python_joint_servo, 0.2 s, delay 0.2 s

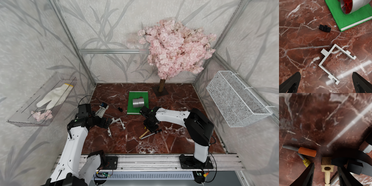R joints 50 114 74 -48 -6 101, 219 -16 24, -5 10 -99, -78 -62 -2, 40. L joints 14 58 44 -47 21 33, 251 302 153, 52 -25 -82, -43 -90 0, 96. Camera -54 58 797, 64 0 -77, -1 -100 0
right.servo_j([0.873, 1.981, 1.286, -0.836, -0.099, 1.770])
right.gripper.move(0.040)
left.servo_j([0.249, 1.020, 0.764, -0.827, 0.366, 0.584])
left.gripper.move(0.096)

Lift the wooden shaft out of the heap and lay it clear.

right.servo_j([0.877, 2.015, 1.293, -0.831, -0.092, 1.763])
